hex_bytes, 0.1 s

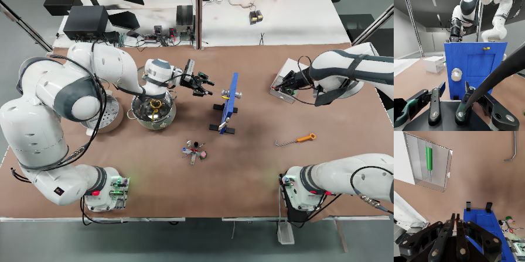R 411 691 490, -42 88 24, -24 15 -96, 5. L 76 730 514, 94 28 -20, -20 0 -98, 56. Camera 935, -1 94 35, 100 1 0

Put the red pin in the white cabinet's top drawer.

8527DD8037C784B72DFF080080080080080080058A
